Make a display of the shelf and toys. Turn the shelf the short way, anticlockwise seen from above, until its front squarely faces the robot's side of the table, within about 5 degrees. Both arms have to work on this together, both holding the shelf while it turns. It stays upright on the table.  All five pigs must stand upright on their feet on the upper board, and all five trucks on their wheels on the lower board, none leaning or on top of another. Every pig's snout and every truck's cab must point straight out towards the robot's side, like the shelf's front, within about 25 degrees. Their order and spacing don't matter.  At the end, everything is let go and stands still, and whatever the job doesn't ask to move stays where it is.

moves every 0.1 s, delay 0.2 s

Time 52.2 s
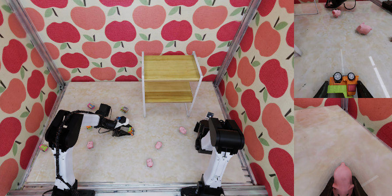C551 R594721378538545581590500457025 L479718361590544493492502400046

R500504499499500501491 L503514496496501502495
R500504499499500501495 L503514496496501502495
R500504499499500501495 L502514497496500502495
R501504499499500501495 L499513499497499503506
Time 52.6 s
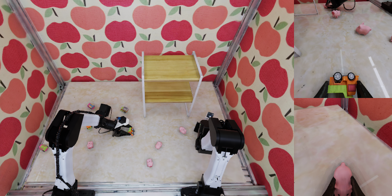C551 R594721378538545581590500457023 L479718360590542492491501400045

R501503499499500501506 L497513499498498504500
R500486499 L496504500499498509500
R500471499499499500500 L496494500500499512500
R495457499500497500500 L496492500501499517500
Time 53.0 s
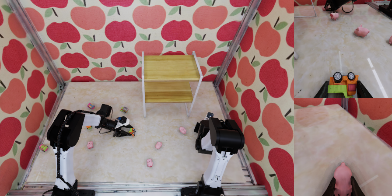C551 R594721377538546580590500457023 L480718360591541490490500401045

R491451500500496500500 L495491501503499521500
R487457498498495500500 L494489502505500522500
R488476497495496500500 L494490503505500517500
R484480495494495500500 L493488504506500516500
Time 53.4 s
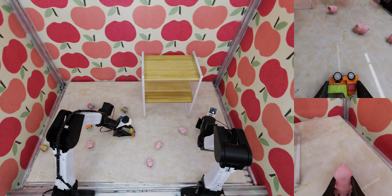C551 R594705378537542583591502459023 L480717359584554488489496401045

R479478495494494500500 L493487503507500517500
R476466496496494500500 L494484504508501518500
R481467498499495500500 L495484504508501515500
R481469497498496500500 L494484505508501516500
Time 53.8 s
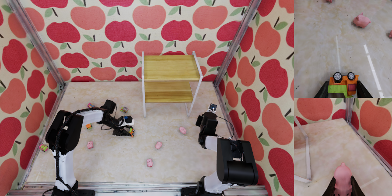C551 R590699377533545583593501462023 L480717358576564488488495401045

R480473494496496500500 L492485504507500517500
R476466494496496500500 L493483504508501518500
R483468496 L493482504508500515500
R484468495499498500500 L492482503508500515500
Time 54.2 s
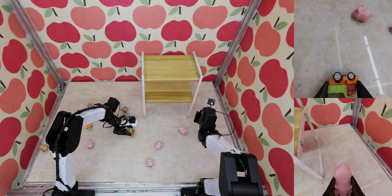C551 R583688377528545585595501468023 L480716358565575488486496401045

R484471493498498500500 L491482503508500516500
R480464493498497500500 L491481503508500518500
R484466495 L492481504508500515500
R485465494500499500500 L490482502508500515500
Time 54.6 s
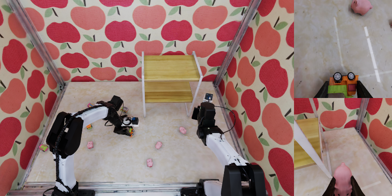C551 R577677377524546586596500474023 L479714357552584488483497401045

R484467492498499500500 L489482501508499516500
R480461492499498500500 L489481501508499518500
R485465493 L491481503508499514500
R486465492500499500500 L490481503508499515500
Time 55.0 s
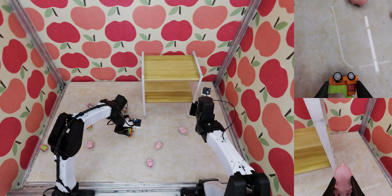C551 R570666377520546587598500478023 L479713355539591489481497402045

R485467491499499500500 L487483502508498516500
R481459492499498500500 L488482501508499518500
R485467493 L489483501508498515500
R487469492499500500500 L488484502508498515500
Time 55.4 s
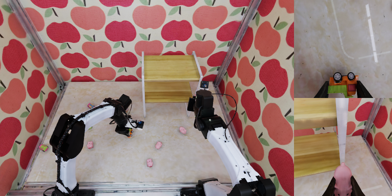C551 R566656376517545588598500481023 L478712355529595491479497402045

R486473492497499500500 L486487501507498517500
R482466493498498500500 L487485501508499519500
R486471494 L489487502507499515500
R486472494498499500500 L486492500506498517500
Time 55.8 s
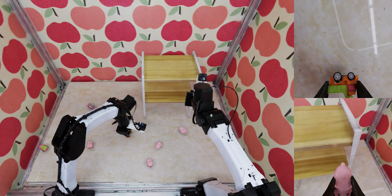C551 R560645376513545589599500485023 L477710353516599495478498403045

R485473495497499499500 L483496499506498518500
R481466497498498499500 L484495499506498520500
R487473495 L487496500506499517500
R489478504498499500500 L486496500506498518500
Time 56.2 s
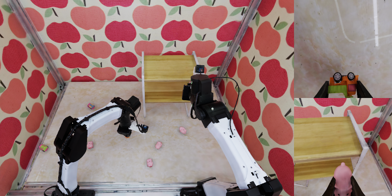C551 R554634376510544589599500489023 L476708352503600498476499403045

R490483515497499499500 L484496500506498520500
R485479526498498499500 L485496499507499522500
R488489532498496500500 L485497498507499522500
R491497534499495500500 L483498498507499522500
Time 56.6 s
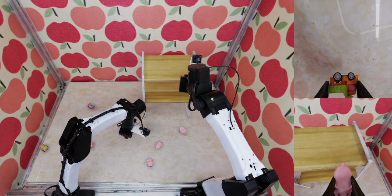C551 R549624382508545589600500491023 L476708350487599501474498403045

R495504536499494500500 L481498499507499523500
R498502527500496499500 L483496502506499519500
R497498527502495500500 L484502503506498514500
R496493525504495500500 L485506504505498510500
